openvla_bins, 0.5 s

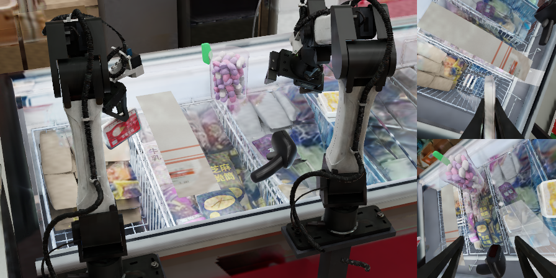R 177 -127 1581, -31 36 88, 94 23 24, 84. L -191 -53 1504, 43 59 68, 68 28 -68, 15. Camera 1351, 0 -82 -58

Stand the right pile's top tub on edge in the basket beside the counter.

171 118 151 131 140 105 233 116 133 130 143 142 161 34
